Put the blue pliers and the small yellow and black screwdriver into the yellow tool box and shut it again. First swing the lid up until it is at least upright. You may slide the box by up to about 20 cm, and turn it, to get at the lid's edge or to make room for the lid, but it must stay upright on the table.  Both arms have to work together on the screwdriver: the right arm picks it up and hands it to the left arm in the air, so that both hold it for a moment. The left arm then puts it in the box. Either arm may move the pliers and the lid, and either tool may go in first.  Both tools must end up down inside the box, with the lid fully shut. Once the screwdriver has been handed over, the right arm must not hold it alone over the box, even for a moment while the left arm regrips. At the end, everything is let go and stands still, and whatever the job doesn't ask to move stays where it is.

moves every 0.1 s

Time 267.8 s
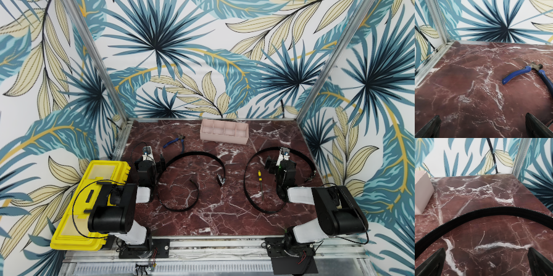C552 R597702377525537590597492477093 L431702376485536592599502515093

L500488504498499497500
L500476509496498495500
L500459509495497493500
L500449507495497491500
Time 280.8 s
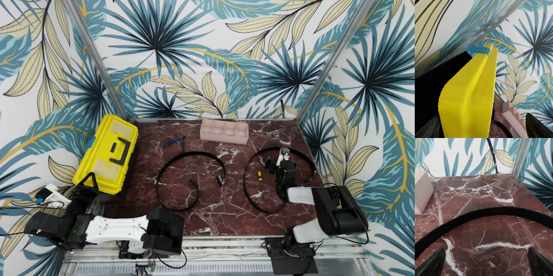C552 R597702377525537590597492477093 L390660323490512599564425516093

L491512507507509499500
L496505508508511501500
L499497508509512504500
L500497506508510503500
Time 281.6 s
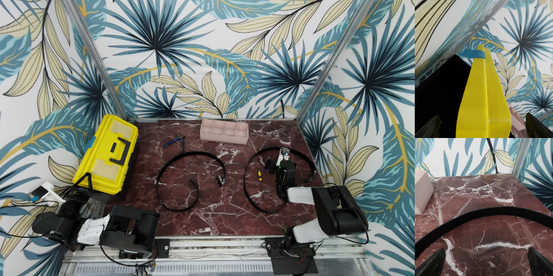C552 R597702377525537590597492477093 L386661326504501600569427498092

L504504500500501497493
L502508500500501495486
L502509500500500494486
L501508500500500495486
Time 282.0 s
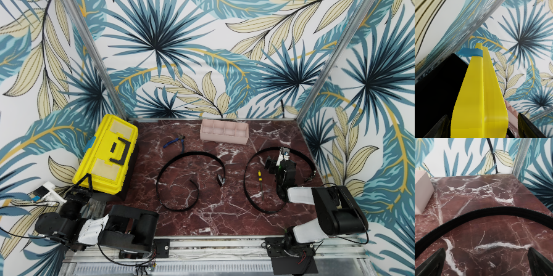C552 R597702377525537590597492477093 L387662326505500600568427497073

L500505501500500497486
L499502501500500498486
L499501500500500499486
L499501500500499499486
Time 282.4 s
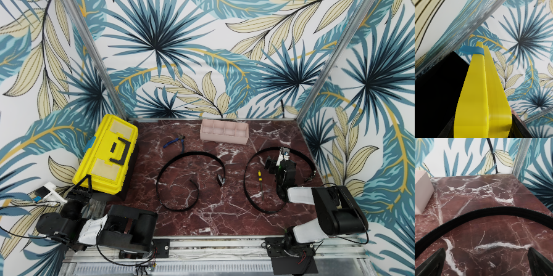C552 R597702377525537589597492477093 L387662326505500600566425497052

L499500500500500500486
L499501500500499500486
L499501500500499500486
L499501500500500500493
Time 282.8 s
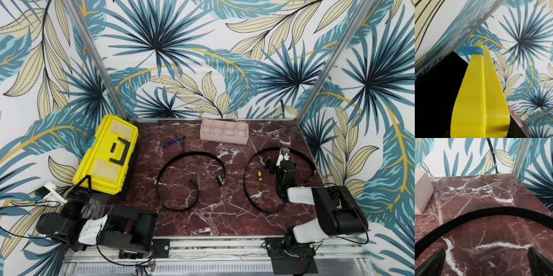C552 R597702377525537589597492477093 L387662326505500600566425497047

L499501500500500500493
L507495500500500508493
L515489500500500516490
L523485499500500524490
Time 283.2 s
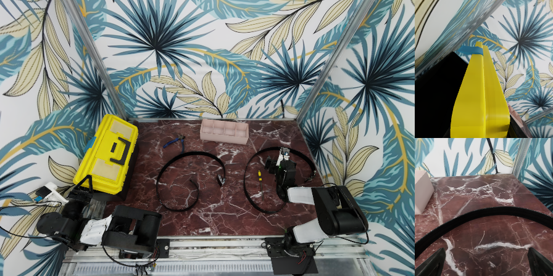C552 R597702377525537589597492477093 L389662326504501600569428497047

L528482499501500530490
L529484500501501531490
L529485500501501531490
L530487500500501532490
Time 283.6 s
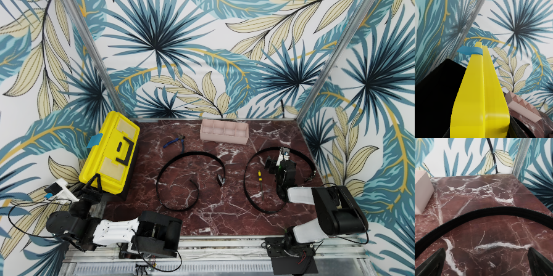C552 R597702377525537589597492477093 L397657326504501600586449497047

L531489500500501532490
L531492500500501532490
L530494500500501531490
L521496500500501524490
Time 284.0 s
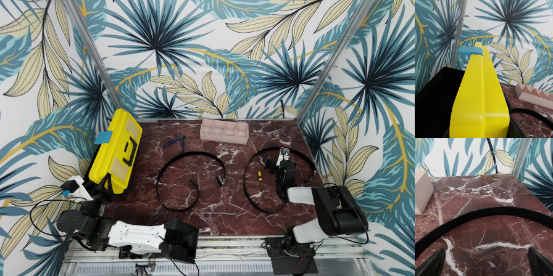C552 R597702377525537589597492477093 L407655326504502600597474497046

L519498499500501522490
L518499499501501521490
L519499500501501521490
L514500500501500517490
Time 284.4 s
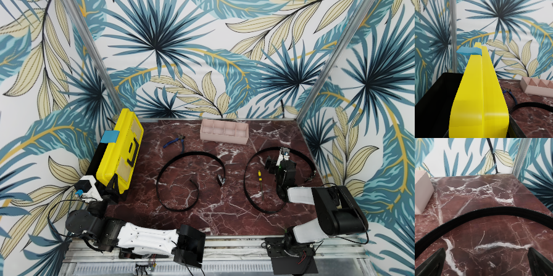C552 R597702377525537589597492477093 L412655326504502600600491496046

L511500500500500514490
L510500500500500513490
L510500500500500513490
L510500500500500513490
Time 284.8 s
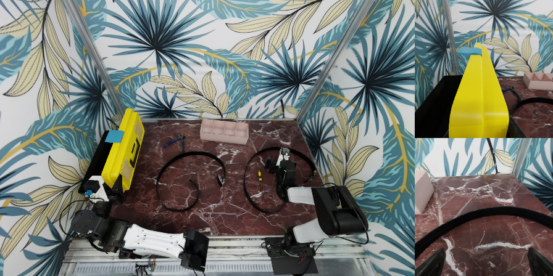C552 R597702377525537589597492477093 L416655326504502600600501496046

L509500499500500513490
L509500499500500512490
L506500500500500510490
L503499500500500507490
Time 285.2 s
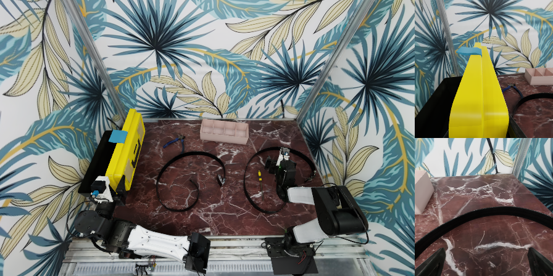C552 R597702377525537589597492477093 L418655326504503600599509496046

L501498500501500505539
L501498500501500504539
L501498500501499504526
L501497500500499503500
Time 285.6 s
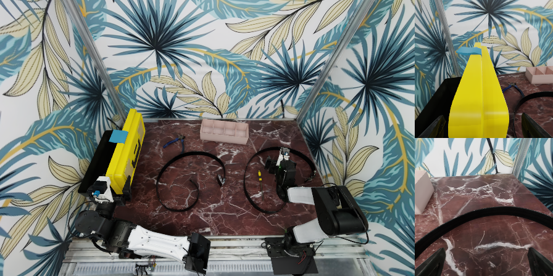C552 R597702377525537589597492477093 L418656326504503600599512496084

L501497500
L500498500
L501496500
L501496500
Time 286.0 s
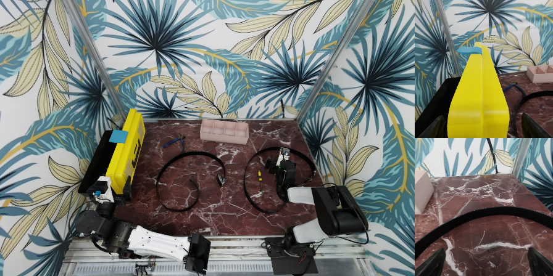C552 R597702377525537589597492477093 L418656326503503600599513496084

L501496500
L501497500
hold
hold
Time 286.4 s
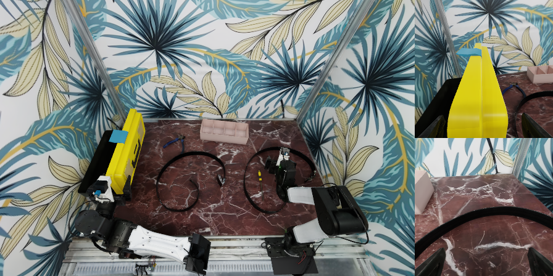C552 R597702377525537589597492477093 L418655326503503600599513496084

L500485499500498500505
L499470498500494500505
L499458497500492500500
L496472498500493498500
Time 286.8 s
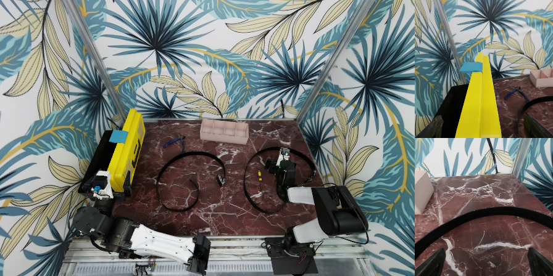C552 R597702377525537589597492477093 L421643325500502600598519500089

L497479499497493494500
L498479501495492492500
L499479501495493493500
L506494503491496493500
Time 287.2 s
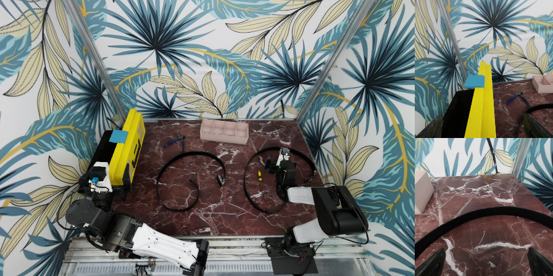C552 R597702377525537589597492477093 L423632325495504600598519504089

L508511506487498491500
L513516508485500490500
L511518507484499492500
L505519506483496494500
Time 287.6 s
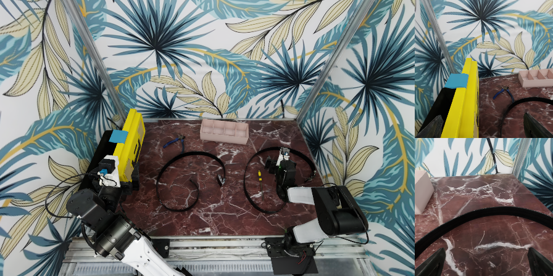C552 R597702377525537589597492477093 L432632327504515599599513494089

L502518507483495495500
L503516508483494496500
L504514509483493496500
L507513510481493496500
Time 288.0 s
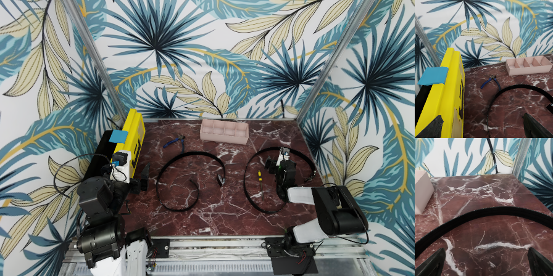C552 R597702377525537589597492477093 L441635329514530594598509482089

L508512513480491496500
L510515518478491496500
L513519521477492497500
L508525527479492498500
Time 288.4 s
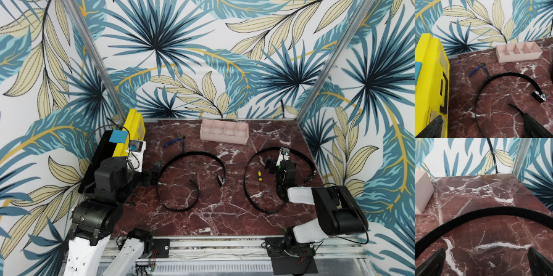C552 R597702377525537589597492477093 L450637334518550585597504477089

L508529530481494499500
L508529530484497499500
L508527531487499499500
L507526533490501499500
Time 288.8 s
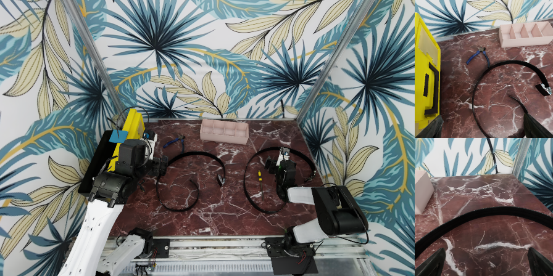C552 R597702377525537589597492477093 L452648344513567573598503480089

L506526534492502499500
R497499498497499501500 L506525537494503498500
R494497495494499501500 L507527539494504499500
R492495494491499502500 L507528540494505499500
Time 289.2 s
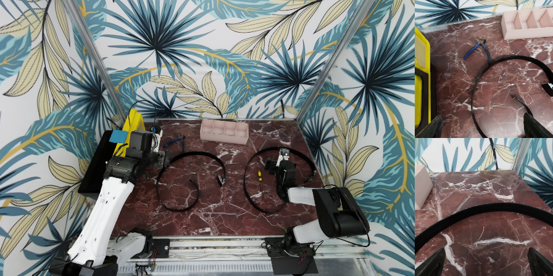C552 R597702376524541588597491477093 L453657354513575564598502478089

R489491495491498503500 L507529540494505500500
R489493494489499503500 L507527540495505500500
R489498490487499504500 L506524541496505500500
R488500488485499504500 L506523542496505499500
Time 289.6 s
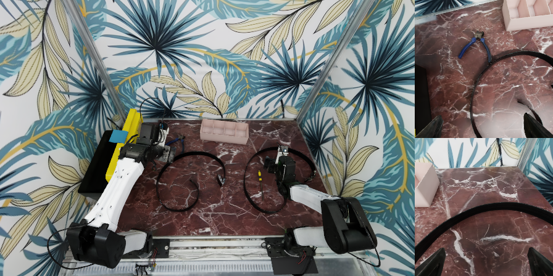C552 R593699375522548585598491480093 L454668365513582556597502474089

R489499487484499504500 L505524542496505499500
R488499487484499504500 L505525540495505499500
R487499486483498504500 L505527539494505500500
R486500484483498505500 L505527540494504500500
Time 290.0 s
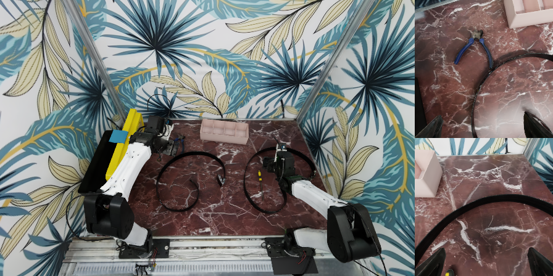C552 R590698373519560578598490483093 L456676376514587548595502470089

R486500483482498505500 L504528539494504500500
R485502482482498505493 L503531538493504500500
R484503481481498505493 L502532536492504500500
R484506481481498505500 L502533535491504500500
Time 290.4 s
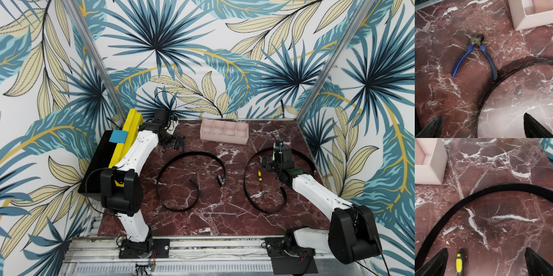C552 R586697370515572568599492487087 L457685389513590542594502466089

R484511480480498505491 L502535532490504500500
R484516480479498505491 L502537530489504500500
R485517479480499505495 L501537527489504500500
R489511483485499504500 L499530516491502499500
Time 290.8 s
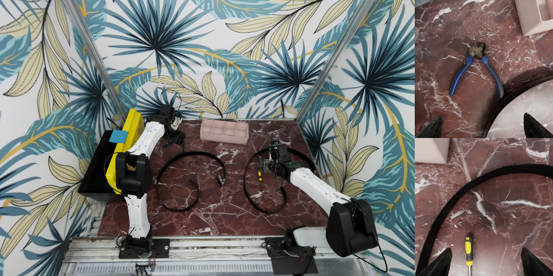C552 R582700366511583555599493491078 L459693401512593535593502462089

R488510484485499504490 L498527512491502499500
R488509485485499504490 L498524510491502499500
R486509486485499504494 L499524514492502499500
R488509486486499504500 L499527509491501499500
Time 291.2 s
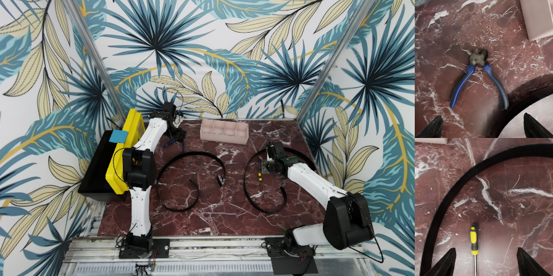C552 R579703363508589545600495493068 L460697406512594531592502460089

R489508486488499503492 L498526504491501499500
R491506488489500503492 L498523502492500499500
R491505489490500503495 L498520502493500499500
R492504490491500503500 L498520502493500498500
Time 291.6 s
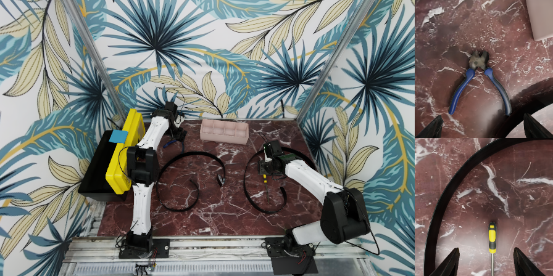C552 R577705361506593537600496494060 L460700409511595528591501459089

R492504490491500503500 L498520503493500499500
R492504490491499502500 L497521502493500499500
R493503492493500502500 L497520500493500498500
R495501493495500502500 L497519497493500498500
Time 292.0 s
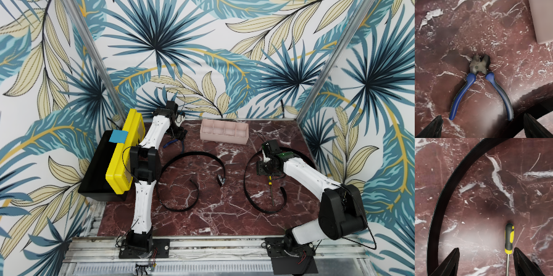C552 R575706360505595532600497495060 L460701411511596526591501459089

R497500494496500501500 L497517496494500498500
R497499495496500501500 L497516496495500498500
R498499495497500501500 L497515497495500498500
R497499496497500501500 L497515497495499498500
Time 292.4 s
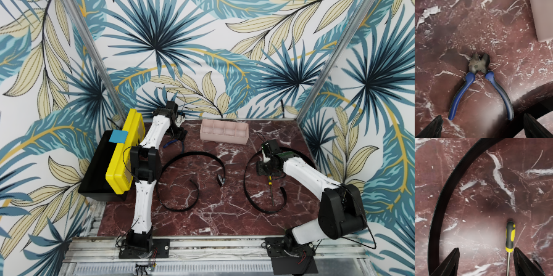C552 R575706360504595530600497495060 L460702410511596524591500458089

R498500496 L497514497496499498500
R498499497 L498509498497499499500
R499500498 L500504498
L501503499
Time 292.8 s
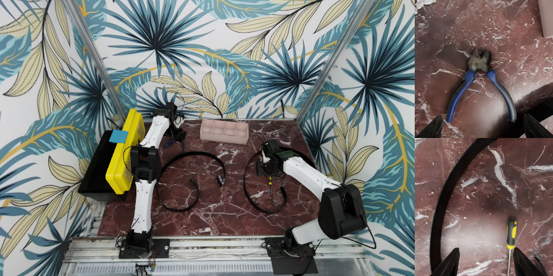C552 R574706359503596528600498495060 L459705410512597522591498459089

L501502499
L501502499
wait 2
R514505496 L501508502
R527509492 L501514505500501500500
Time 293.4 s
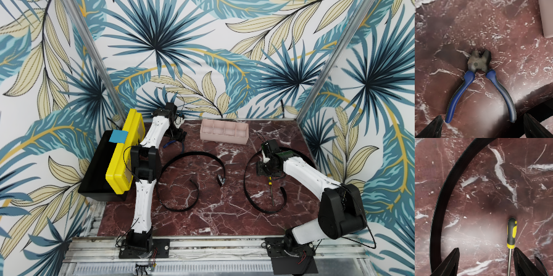C552 R575707358503596528600498495060 L459706410512597521591498459089

R537513487500501500500 L501520508
R533520492502500499494 L502525511
R521524502504498500494 L502526513501502500500
R508526509504496500488 L502523513502502499500
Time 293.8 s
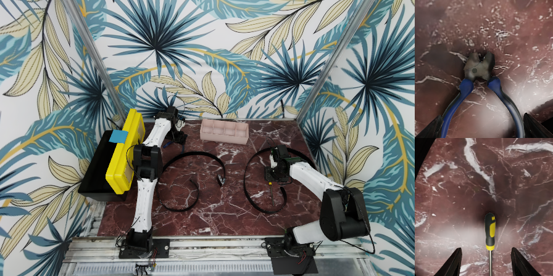C552 R585714355504597526600498492053 L459715411512598518591496459089

R504525512504497500488 L503518513503502499500
R503523512503498500491 L503512513505502499500
R503521510503498500500 L503511511504501500500
R503514507503499500500 L502510508503501500500
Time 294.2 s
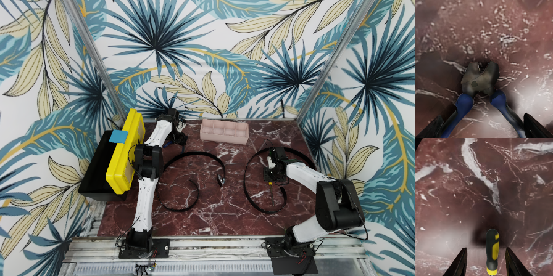C552 R585720358504596527600498493042 L460719414513597520591497458089

R504508504 L502506506
R504504501502499500494 L501502505502501500494
R504504500501499500494 L501501504502501500494
R504504499501499500488 L501501503502501500488
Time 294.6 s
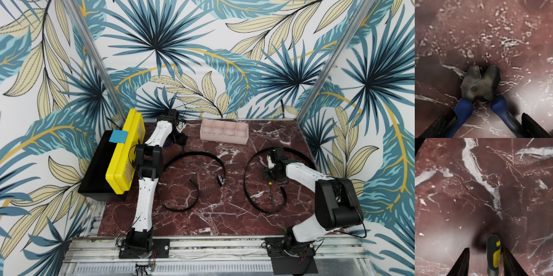C552 R585721359503596528600498494035 L460720415513597521591496458082

R504504498500499500488 L501501502501501501488
R503504498500499500488 L500501501501501501488
R502502499500500500488 L499502500500501501488
R500501499500500500488 L499502499500501501488
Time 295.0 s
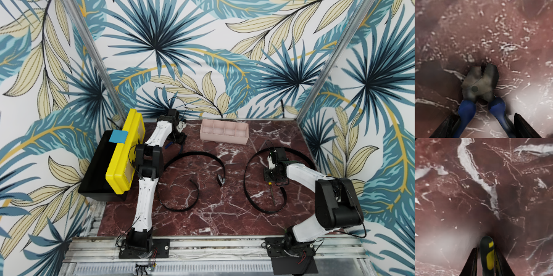C552 R586722358503596528600498494017 L461720416514596522590497457065

R500500499500500500490 L499502498499500501488
R500500499500500500491 L499502498499500501488
R500500500500500500495 L499502497498500501488
R500500499500500500495 L499502496498500501488
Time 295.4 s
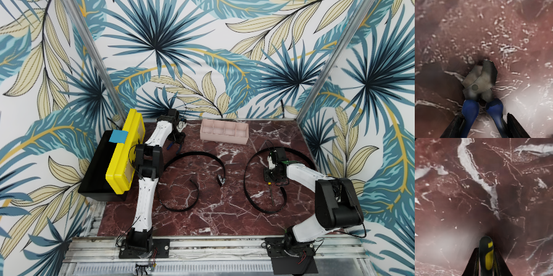C552 R586722358503596528600498494015 L461720416514596523590497457051

R500500499500500500495 L499502497498500501488
R500500499500500500504 L499502498499500501494
L499502498499500501494
R500487499 L499486498499500501494
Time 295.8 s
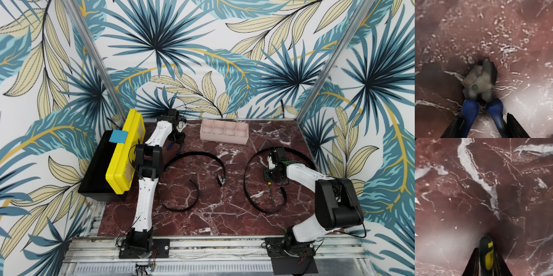C552 R586722358503596528600498494015 L461720416514596523590497457051

R500474500 L499471499499500501504
R500459498 L509455497502499500500
R500446499 L521442497507500498500
R500440494 L537434494512500496500
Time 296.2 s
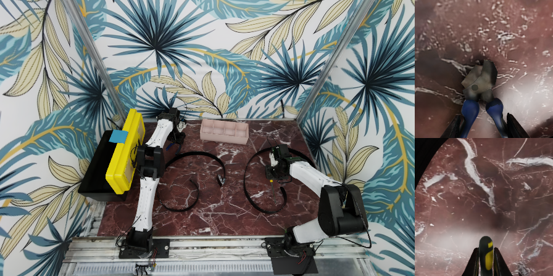C552 R586712359503595530600499494015 L461718412511598516590497457051

R500458491 L534435499513500495500
R501461484 L540423502518499494500
R500475486496500499500 L527433509518497494500
R500480490 L516445510516497494500
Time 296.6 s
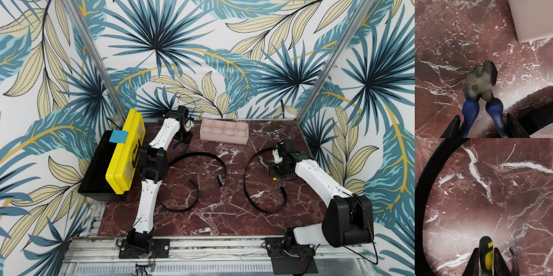C552 R586703356503596528600498494015 L472709408512597519589498455051

R500486496 L507455513514497495500
R500489498 L505460514513497495500
R500489501 L504460515512497496500
R499489502 L504460514512498495500
